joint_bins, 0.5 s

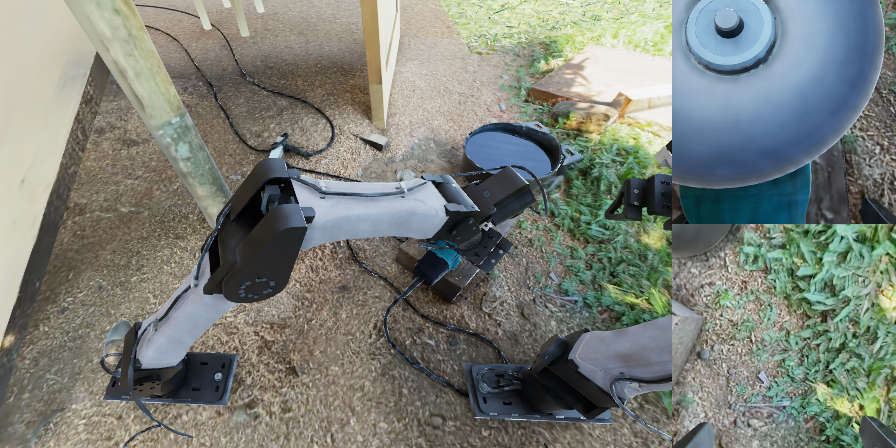R joints -44 82 70 -59 -10 -28, 251 -505 188, 36 -9 -93, -25 -97 -1, 88. L joints -68 137 118 -35 -12 -21, 256 -238 103, 41 -44 -80, -71 -71 3, 92. Camera -78 4 586, 61 4 -79, 4 -100 -2

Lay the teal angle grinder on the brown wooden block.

128 128 128 128 128 128 246 122 96 114 110 126 124 255
